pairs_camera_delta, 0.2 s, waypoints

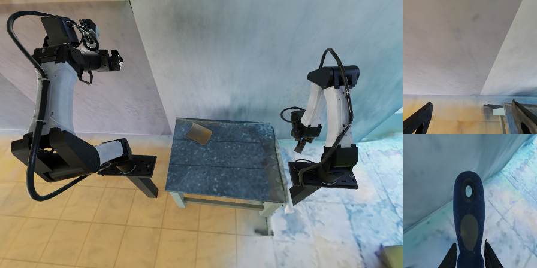R 565 2 968, 67 5 75, 67 40 -62, 31. L -338 -265 657, 9 -37 92, 100 2 -8, 92. Camera 1077, -5 -57 -82

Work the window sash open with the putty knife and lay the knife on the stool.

R: position x=-20 y=-29 z=-29 rotation rx=+0.7 ry=+1.9 rz=-10.1 grip=-31 | L: position x=+0 y=+0 z=+0 rotation rx=+0.1 ry=+0.0 rz=+0.0
